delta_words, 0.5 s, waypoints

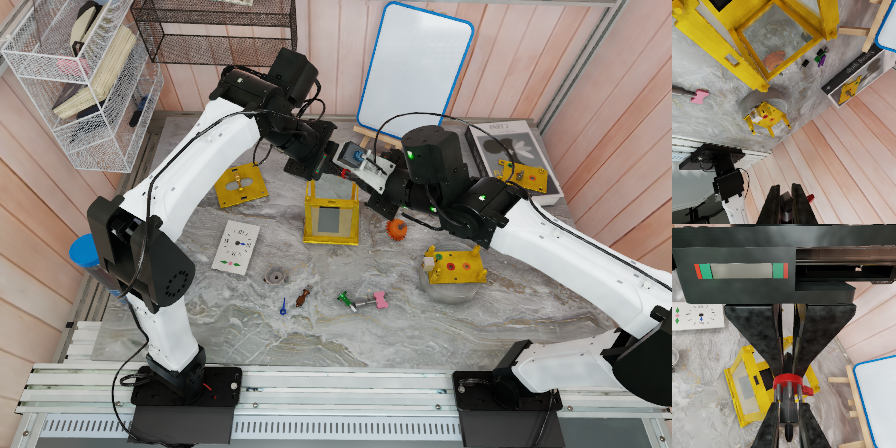R 51 547 448, -62 50 61, 43 -44 79, 10. L 19 561 474, 62 78 10, 43 -44 79, 7. Camera 839, 2 84 54, 100 -2 0

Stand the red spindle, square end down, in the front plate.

R right 2 down 2 tipaway 0 close 10 L left 4 up 4 open 13
